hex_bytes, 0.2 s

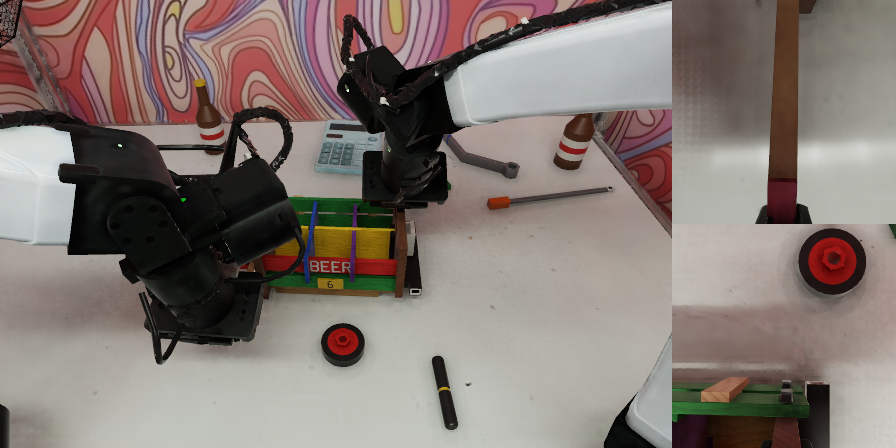R 78 397 476, 3 87 49, 100 -1 -6, 10. L -130 417 279, 2 97 24, 99 0 -10, 11. Camera 495, -2 68 74, 100 3 0

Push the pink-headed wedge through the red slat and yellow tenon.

800800800800800800FFF8CD7FA8288047FC7F9FFF
